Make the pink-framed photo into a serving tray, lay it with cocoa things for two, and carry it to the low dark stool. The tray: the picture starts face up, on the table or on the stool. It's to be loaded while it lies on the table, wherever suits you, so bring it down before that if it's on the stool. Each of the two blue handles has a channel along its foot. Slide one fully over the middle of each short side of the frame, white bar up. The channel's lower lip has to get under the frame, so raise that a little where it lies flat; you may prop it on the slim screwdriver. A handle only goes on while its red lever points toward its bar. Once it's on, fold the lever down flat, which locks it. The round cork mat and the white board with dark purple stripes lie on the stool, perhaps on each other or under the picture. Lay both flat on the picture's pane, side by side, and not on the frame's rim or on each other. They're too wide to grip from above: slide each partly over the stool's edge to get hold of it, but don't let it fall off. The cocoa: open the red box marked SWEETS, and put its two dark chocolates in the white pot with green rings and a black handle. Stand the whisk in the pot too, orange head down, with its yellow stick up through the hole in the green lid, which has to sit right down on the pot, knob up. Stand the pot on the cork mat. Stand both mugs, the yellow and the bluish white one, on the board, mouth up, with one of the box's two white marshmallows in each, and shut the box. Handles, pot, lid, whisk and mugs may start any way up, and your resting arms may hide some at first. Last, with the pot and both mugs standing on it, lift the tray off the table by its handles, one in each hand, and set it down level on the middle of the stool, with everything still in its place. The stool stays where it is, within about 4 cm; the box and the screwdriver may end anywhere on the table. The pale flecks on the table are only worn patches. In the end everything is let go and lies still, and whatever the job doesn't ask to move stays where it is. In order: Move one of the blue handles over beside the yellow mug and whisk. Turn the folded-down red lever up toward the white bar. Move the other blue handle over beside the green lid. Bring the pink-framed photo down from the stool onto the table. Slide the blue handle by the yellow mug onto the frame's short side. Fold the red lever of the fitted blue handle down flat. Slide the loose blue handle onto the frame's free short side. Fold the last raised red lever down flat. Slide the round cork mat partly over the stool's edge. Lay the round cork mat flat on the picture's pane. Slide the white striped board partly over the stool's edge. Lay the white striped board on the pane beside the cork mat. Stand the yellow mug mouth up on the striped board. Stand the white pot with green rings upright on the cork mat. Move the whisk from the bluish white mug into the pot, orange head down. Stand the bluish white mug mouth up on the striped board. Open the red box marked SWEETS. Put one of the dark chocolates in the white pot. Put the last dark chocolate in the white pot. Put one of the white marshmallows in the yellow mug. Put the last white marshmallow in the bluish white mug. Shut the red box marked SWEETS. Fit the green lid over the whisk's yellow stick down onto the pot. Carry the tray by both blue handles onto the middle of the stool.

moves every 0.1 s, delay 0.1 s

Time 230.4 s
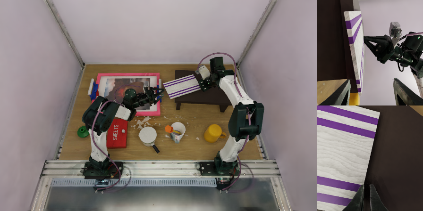C560 R565703398471584546584499555000 L511698391594494534497400492040

R512447529515500499500 L517516514493501502500
R509453531517500499500 L518517508493501502500
R508461531518500499500 L519517507494500502500
R508467532518500500500 L520518505494500502500
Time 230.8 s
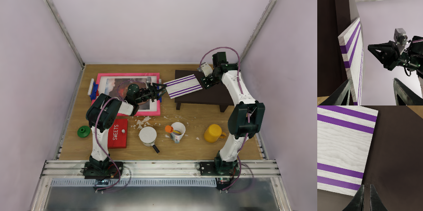C560 R567697397472587541584501555000 L515697396594494533497400492040

R508468533518500500500 L519520504494500502500
R507467534519501500500 L514521504494499502500
R507467534519501499500 L509521504494499502500
R506468533519501499500 L506519503494499502500
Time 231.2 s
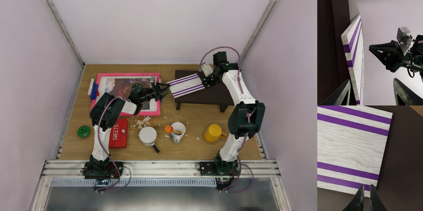C560 R567697397472587541584501555000 L520698397595494532496400493040

R504471531517500499500 L504516502495499502500
R503478526515500500500 L504515501495499502500
R502484520511500500500 L504514501495499502500
R501490515508500500500 L504515501495499502500
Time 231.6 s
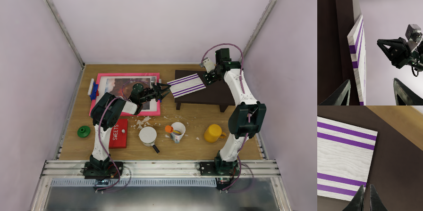C560 R569691402472582550584495554000 L520700397595495532497400493040

R499493510506500500500 L503514501495499502500
R499495507504500500500 L502510501496499501466
R499497504 L500505501498499501466
L500500501500499500479
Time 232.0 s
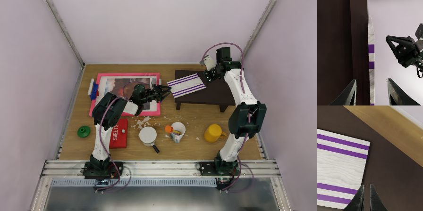C560 R569690405472579554584493554000 L521703397595498533498400497016

hold
R500501498
R500501498
R499502498 L499500500500500500490
